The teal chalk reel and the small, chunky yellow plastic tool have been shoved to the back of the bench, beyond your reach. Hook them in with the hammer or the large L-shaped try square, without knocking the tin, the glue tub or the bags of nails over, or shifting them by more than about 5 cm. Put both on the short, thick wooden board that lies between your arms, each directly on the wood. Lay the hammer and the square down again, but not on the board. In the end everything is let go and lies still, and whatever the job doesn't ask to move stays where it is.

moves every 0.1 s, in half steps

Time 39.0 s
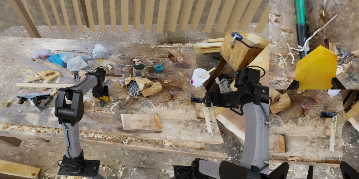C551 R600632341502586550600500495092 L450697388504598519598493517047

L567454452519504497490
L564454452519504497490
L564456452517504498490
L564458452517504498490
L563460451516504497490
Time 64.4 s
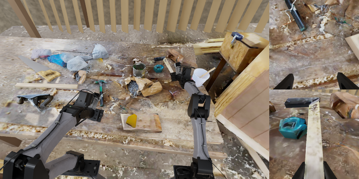C551 R587699455478546586597500525029 L447682348514588546596499472078

R505574472478490496490
R514544449483482496490
R516524430490474498490
R525510410493478501490
R531476404496484501490
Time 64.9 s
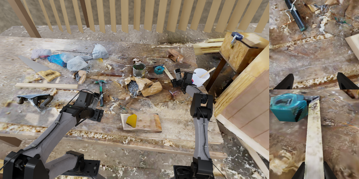C551 R590709444473554580595499532029 L447682348514588546596499472078

R523476417496488501490
R520478419498490501490
R518480416500492503490
R516480420500492503490
R519476418498494501490
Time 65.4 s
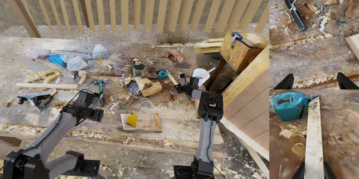C551 R596709430472556578594499534029 L447682348514588546596499472078

R522476415498494501490
R517476419500494503490
R513476414500498503490
R509478410500502503490
R504478412
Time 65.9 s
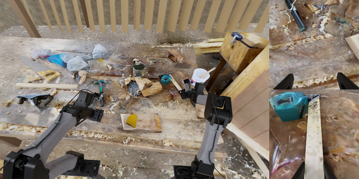C551 R599708415474558577595500532029 L447682348514588546596499472078

R498476412500508503490
R495478409501514502490
R494478410503518503490
R495478412503520503490
R495478415503524503490
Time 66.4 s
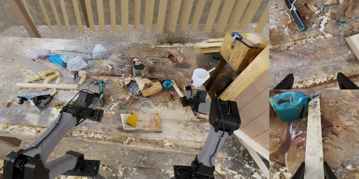C551 R599708397480559579597499525029 L447682348514588546596499472078

R495478417503524503490
R495482415503522503490
R492484414505520503490
R486488414508518503490
R484490414508516503490
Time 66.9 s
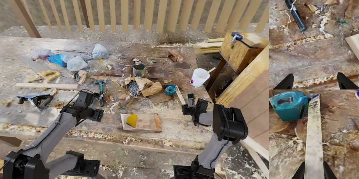C551 R598708380490559580599499513029 L447682348514588546596499472078

R482490418508514503490
R483488425508512503490
R484488442508510503490
R488488452508508503490
R488488458508508503490
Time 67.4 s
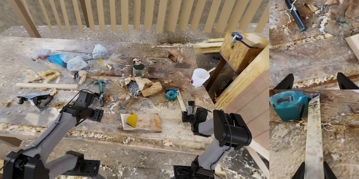C551 R596709368495557582600499507029 L447682348514588546596499472078

R487486461507506502490
R488486465507506502490
R489486469507504502490
R489486472508504503490
R489486472507504505490
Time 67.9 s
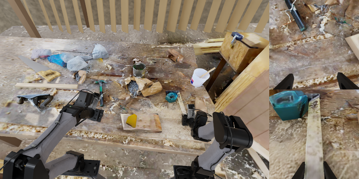C551 R595709363497556583600499505029 L447682348514588546596499472078

R488486474507504505490
R489484475505504503490
R490484482507502502490
R491484487507502502490
R491486489505502503490
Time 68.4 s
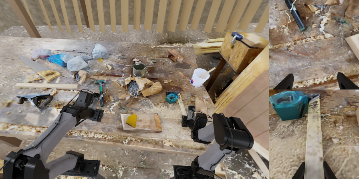C551 R595709361498556583600498504029 L447682348514588546596499472078

R491486489505502503490
R491484489507502505490
R492484491507500505490
R493486492505500503490
R497488500
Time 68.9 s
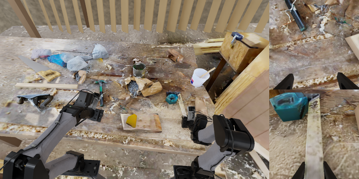C551 R594708360499555583600499502029 L447682348514588546596499472078

R497490503
R498494501
hold
hold
hold
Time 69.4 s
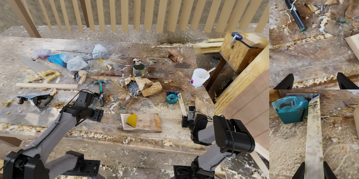C551 R594707360499554584600499502029 L447682348514588546596499472078

hold
R499502498500500500522
R497502500500500500522
R499502498500500500519
R496514493493500501500
R498522489490500501500
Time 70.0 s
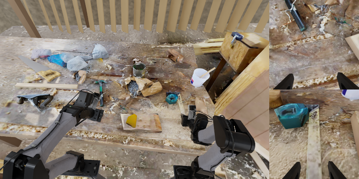C551 R594705361499550587600499502050 L447682348514588546596499472078

R498522489490500501500
R494488500489500502500
R488452510489500502500
R482434531478508505509
R482438550468516509509
R487488543448526513510
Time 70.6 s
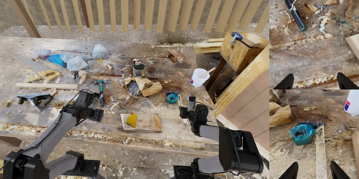C551 R589689370496550587600502504060 L447682348514588546596499472078

R494530524434532515505
R498550513428536515508
R498558510427538513505
R498550510428538512508
R498540510431536509505
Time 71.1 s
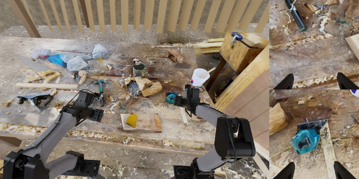C551 R584688382501574567598512486072 L447682348514588546596499472078

R499534508431536509507
R498534504431534509505
R497536500431534509508
R495536494430532508505
R500536476442524503500
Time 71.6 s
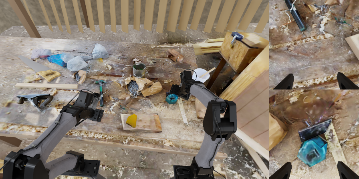C551 R580687394502590545593515467082 L447682348514588546596499472078

R501534470444522503505
R501534465446520502505
R499528480449520502500
R499530474457514503500
R497530466457512503505
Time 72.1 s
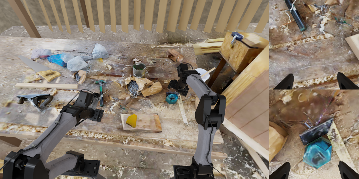C551 R579687399502595531589513455087 L447682348514588546596499472078

R499530462457510503505
R495526473460510503500
R494528471461510504500
R493528467460508503500
R494528463461508504500
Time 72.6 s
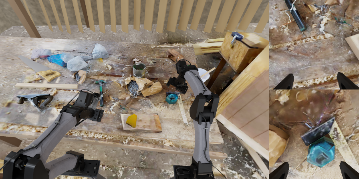C551 R578686402500598521585510449091 L447682348514588546596499472078

R497530457464506502500
R501532449467504499500
R502530451470502499500
R503528458475500498500
R503528463477500498500
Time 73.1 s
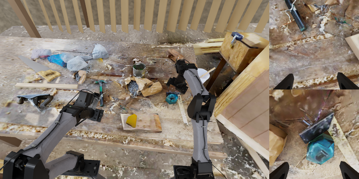C551 R578687400500599514584507446091 L447682348514588546596499472078

R502526466480500499500
R502518472484500500500
R501508480489500499500
R501502489494500500500
R500500494
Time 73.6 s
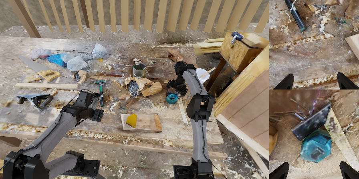C551 R578690397500600506584503446091 L447682348514588546596499472078

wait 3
R500520494494502500500
R498540489486506499500
R498540489486506499500
R498550491489504499500
R499542496494502500500
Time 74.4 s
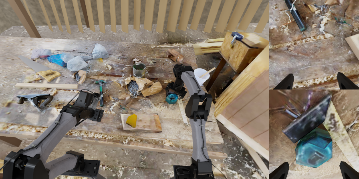C551 R578697395500600499583499444091 L447682348514588546596499472078

R499536498
R498526510
R497518518508500501500
R500510524511500501500
R500514521511500501500
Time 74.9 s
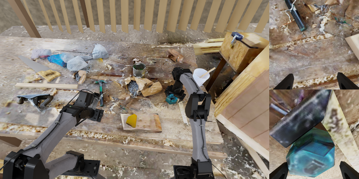C551 R578702393501600495583497444091 L447682348514588546596499472078

R499518517508500501500
R499516517508500501500
R500510521511500501500
R500508521511500501500
R500502518510500499500
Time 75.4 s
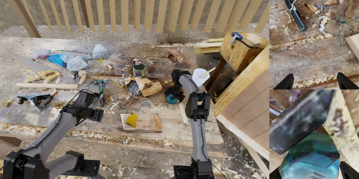C551 R578706393501600495583497444091 L447682348514588546596499472078

R499496520511500501500
R500494518510500499500
R502494517508500501500
R500492516508500501500
R500492516508500501500
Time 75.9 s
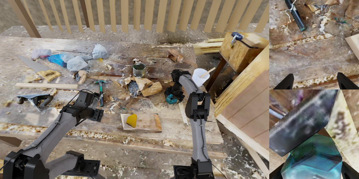C551 R578707394500600496583498444091 L447682348514588546596499472078

R500492513507500499500
R501492507
R501492502
R500492500
R501490502
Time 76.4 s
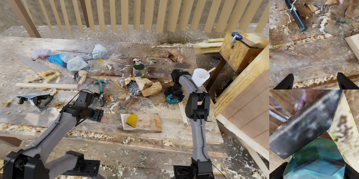C551 R578707395500600498583498444091 L447682348514588546596499472078

R501488502
R501488502
R501490502
R501494502
hold
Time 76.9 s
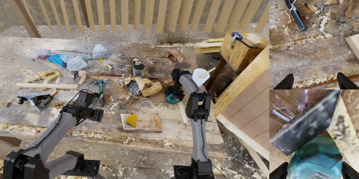C551 R578705395500600499583499444091 L447682348514588546596499472078

hold
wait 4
R502502499500500500495
R502502499500500500495
R502502499500500500490
R502502499500500500490
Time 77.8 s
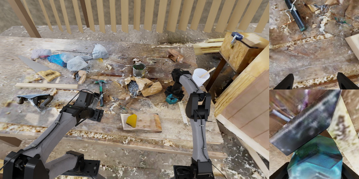C551 R578705395500600499583499444081 L447682348514588546596499472078

R502502499500500500490
R500502500500500500490
R500502500500500500490
R500502500500500500495
R500502500500500500495
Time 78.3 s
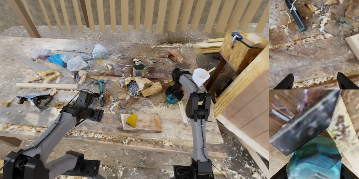C551 R578705395500600499583499444077 L447682348514588546596499472078

R500502500500500500495
R500502500500500500505
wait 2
R497468497
R495436494
R478400477
R463374460498496501500
R447398435496492501500
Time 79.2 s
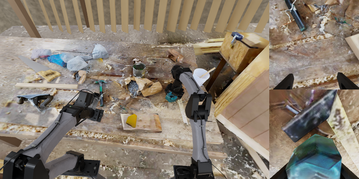C551 R574696394500600501583500445078 L447682348514588546596499472078

R441420422496490501500
R440448415494492500500
R439472423497492500500
R439486439501494502500
R440488446506494500500
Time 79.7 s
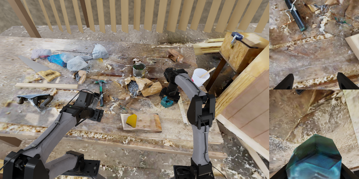C551 R561689376501600495588496452078 L447682348514588546596499472078

R440482452507494502500
R438478453510494502500
R438478453510494502500
R438482450507494502500
R438482450507494502500
